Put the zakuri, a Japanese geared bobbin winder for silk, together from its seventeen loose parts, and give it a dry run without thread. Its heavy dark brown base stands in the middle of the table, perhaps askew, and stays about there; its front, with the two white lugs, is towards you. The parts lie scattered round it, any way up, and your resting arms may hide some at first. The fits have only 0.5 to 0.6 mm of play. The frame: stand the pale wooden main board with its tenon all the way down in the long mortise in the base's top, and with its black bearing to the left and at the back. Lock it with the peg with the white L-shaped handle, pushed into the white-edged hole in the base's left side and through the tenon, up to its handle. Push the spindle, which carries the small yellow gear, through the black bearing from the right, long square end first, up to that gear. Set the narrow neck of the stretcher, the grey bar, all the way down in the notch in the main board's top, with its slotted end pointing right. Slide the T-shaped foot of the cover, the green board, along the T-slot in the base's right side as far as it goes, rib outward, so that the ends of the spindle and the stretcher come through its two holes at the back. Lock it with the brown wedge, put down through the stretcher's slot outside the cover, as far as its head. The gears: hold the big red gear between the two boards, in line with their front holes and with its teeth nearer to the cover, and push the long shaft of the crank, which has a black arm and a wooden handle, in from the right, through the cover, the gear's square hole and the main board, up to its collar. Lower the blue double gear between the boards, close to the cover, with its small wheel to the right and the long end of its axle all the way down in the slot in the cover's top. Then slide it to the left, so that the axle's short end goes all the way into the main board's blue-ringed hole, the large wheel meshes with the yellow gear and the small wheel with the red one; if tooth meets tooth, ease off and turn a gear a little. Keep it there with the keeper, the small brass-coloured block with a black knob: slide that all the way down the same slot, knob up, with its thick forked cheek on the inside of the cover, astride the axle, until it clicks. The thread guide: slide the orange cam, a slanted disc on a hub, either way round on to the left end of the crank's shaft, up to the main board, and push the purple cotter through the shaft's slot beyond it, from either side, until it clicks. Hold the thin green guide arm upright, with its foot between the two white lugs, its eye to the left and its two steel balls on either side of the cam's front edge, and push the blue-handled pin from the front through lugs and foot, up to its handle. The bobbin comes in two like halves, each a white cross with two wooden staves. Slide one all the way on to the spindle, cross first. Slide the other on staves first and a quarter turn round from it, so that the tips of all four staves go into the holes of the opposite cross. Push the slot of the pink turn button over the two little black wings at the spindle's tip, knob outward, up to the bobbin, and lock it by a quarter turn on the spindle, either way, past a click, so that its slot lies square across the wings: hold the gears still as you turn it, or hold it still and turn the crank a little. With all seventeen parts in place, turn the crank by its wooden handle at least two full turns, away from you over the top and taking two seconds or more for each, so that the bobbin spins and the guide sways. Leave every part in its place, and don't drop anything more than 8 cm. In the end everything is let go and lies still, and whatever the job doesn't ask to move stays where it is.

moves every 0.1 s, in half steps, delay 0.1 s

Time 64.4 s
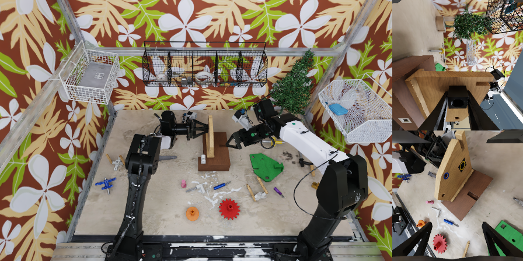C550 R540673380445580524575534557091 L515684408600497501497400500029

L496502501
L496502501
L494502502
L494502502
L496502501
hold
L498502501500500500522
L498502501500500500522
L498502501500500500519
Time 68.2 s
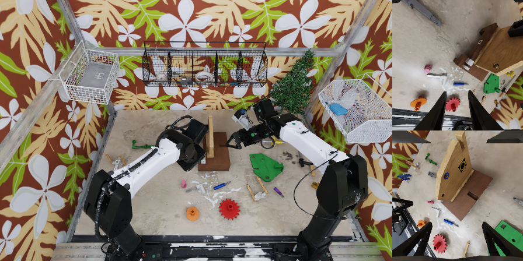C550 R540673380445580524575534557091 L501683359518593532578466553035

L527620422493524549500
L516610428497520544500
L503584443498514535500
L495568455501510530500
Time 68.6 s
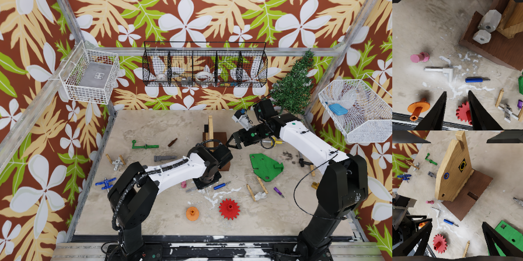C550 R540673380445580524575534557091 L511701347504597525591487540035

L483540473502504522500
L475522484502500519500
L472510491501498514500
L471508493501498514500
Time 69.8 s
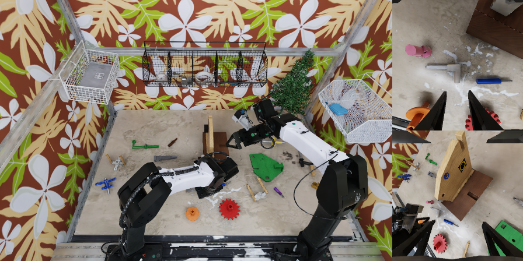C550 R540673380445580524575534557091 L510708342493597525593497537035

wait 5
L502514509
L503530516502502496500
L501544517
L499552518
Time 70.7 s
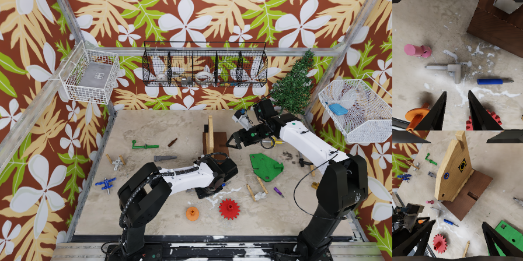C550 R540673380445580524575534557091 L509710342493596525593497537035

L499550518500502500500
L501546517
L504532515
L504520512
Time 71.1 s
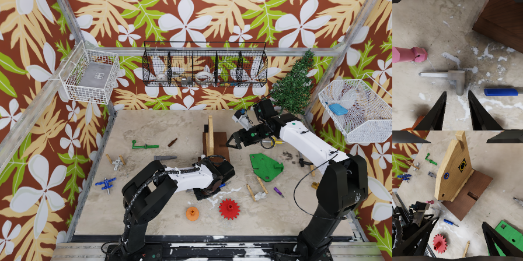C550 R540673380445580524575534557091 L508717343492597525593498537035

L506510511
L506508508
L503508507
L503508507
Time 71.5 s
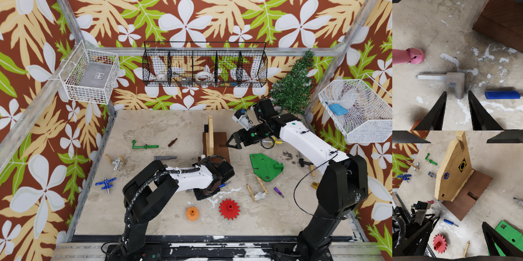C550 R540673380445580524575534557091 L508718344493596525593497536035

L502508506
L501506502
hold
hold
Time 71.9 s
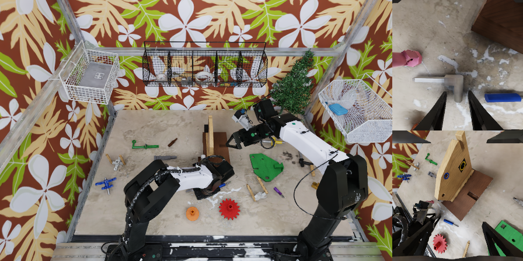C550 R540673380445580524575534557091 L508719345493596526593497536035

L500500500498500501466
L499500498498500501466
L499500498498500501486
L500500500498500501488
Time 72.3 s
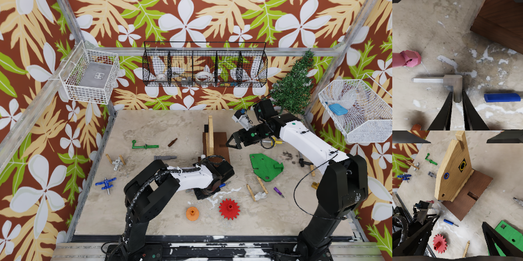C550 R540673380445580524575534557091 L508719345493596526593497535014

L499500498498500501488
L500500500498500501488
hold
hold
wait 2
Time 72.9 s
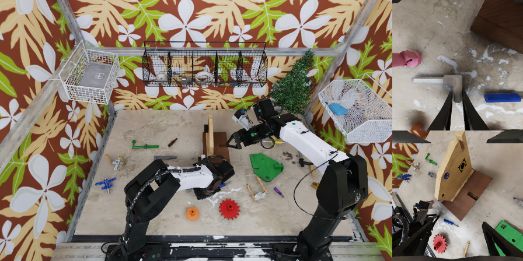C550 R540673380445580524575534557091 L508719345493596525593498535014

hold
L495482494498500501490
L490464490495500504490
L487436490495498504490
L488408494497496503490
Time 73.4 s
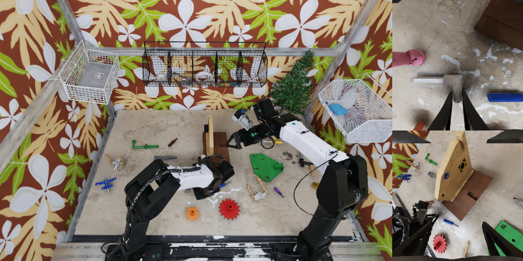C550 R540673380445580524575534557091 L507718344490597523593501536014

L466386502503486495490
L443374505508478488490
L399404509509468485490
L374440509507462487490
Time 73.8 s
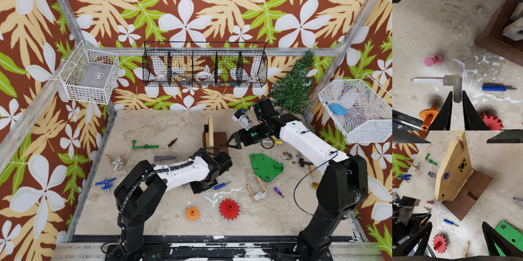C550 R540673380445580524575534557091 L502704346490597524591499541014

L354486510502460493490
L356508516501462494490
L365512527505468493490
L373510540511474491490
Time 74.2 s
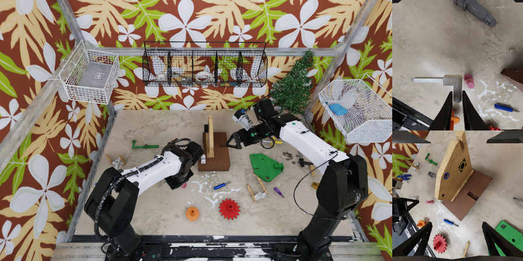C550 R540673380445580524575534557091 L476702348486597519578499562014

L380512548518478491490
L382516554521480491490
L407534544521484494490
L433546538519490495490
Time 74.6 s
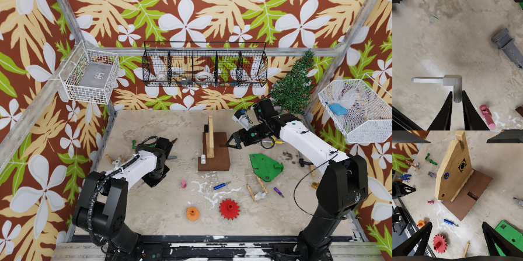C550 R540673380445580524575534557091 L453707353483597517564498577014

L472550523515498496490
L494552512507504497490
L506530511507504497490
L507512515510504497490
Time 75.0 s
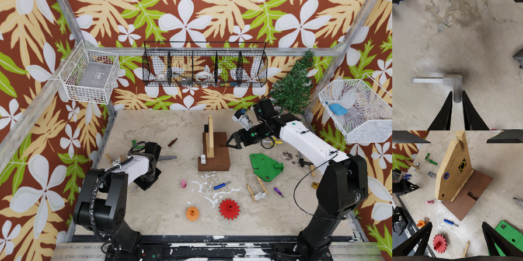C550 R540673380445580524575534557091 L446716353483597517562497579014

L505498516512502498490
L506496513510502497490
L505496509509500498490
L503496507509500498490
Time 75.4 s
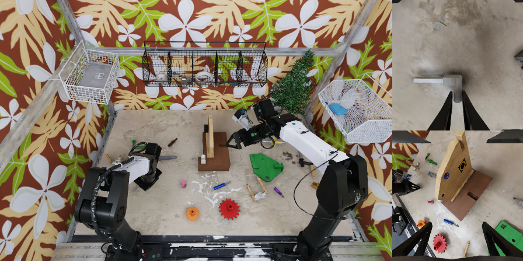C550 R540673380445580524575534557091 L446717354483597519562496578014

L505494506507500499490
L505492506506500498490
L503490507
L502492506
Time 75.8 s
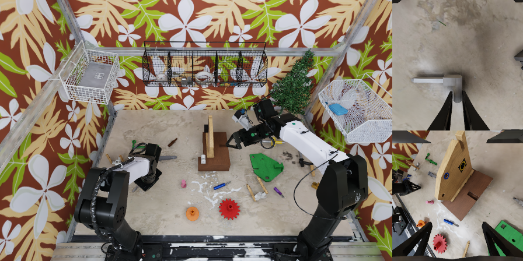C550 R540673380445580524575534557091 L446717355484597520562494578014

L503496503
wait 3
L502504499
L504510499498500504490
L504514499
L505520496495500504490
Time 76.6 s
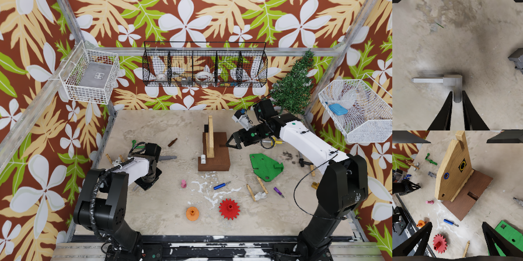C550 R540673380445580524575534557091 L447716355484596522562492578014

L501520494494500505490
L497520493494498505490
L495516494495498504490
L495512494495498504490
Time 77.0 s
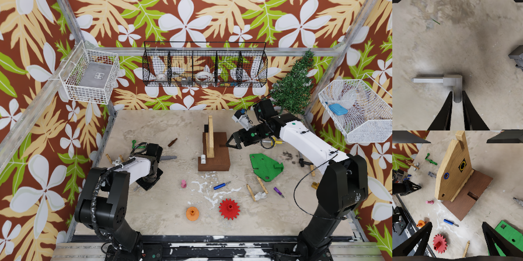C550 R540673380445580524575534557091 L448717356485596522563492577014

L495512494495498504490
L496512495495498504490
L495510497497498505490
L496506498
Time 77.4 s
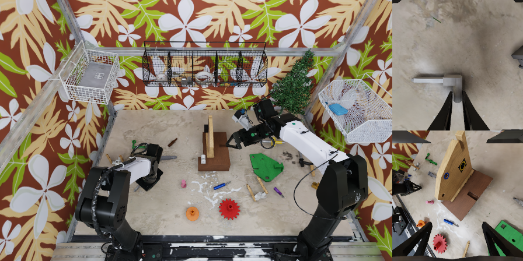C550 R540673380445580524575534557091 L448718355484597521563494578014

L500500500500500500490
hold
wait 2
L500500500500500500514
L500500500500500500513
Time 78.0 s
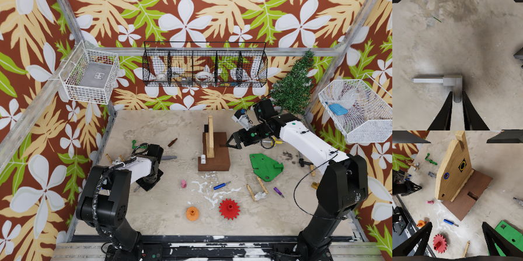C550 R540673380445580524575534557091 L447718355483596520563494578014

L500500500500500500511
hold
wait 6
L501486489496500501509
L502470478493498501509
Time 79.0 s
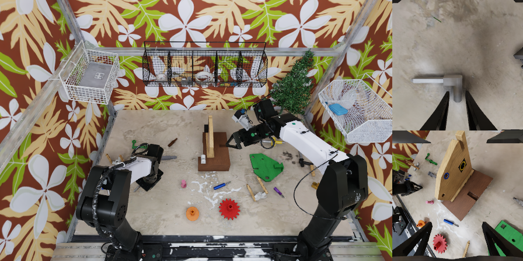C550 R540673380445580524575534557091 L447718355483596520563495578027

L512450464487502497505
L523430461485506494500
L520426489482506478500
L512438508474506464500
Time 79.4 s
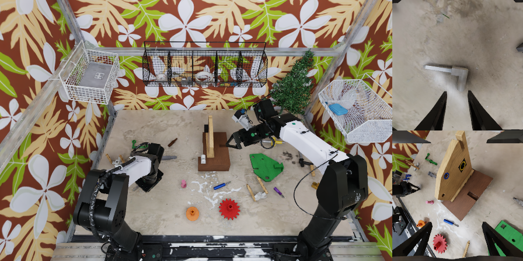C550 R540673380445580524575534557091 L449713351484598515563499577034

L497464515474502464500
L486490511475500469500
L498504491478502479500
L507500489486504486500
